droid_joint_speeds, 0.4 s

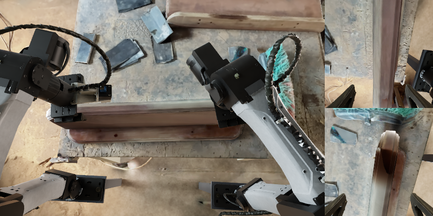R joints 35 90 91 -90 22 113, 254 -179 213, 22 -30 -93, -96 -23 -16, 92. L joints -10 80 83 -89 10 73, 225 212 208, 4 -18 -98, -99 -12 -2, 74. Camera 52 -12 808, 28 1 -96, 5 -100 0

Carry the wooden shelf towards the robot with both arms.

[0.00, 0.00, -0.01, 0.00, 0.00, 0.00, 0.00, 0.00, 0.00, 0.00, 0.00, 0.01, 0.01, 0.20]
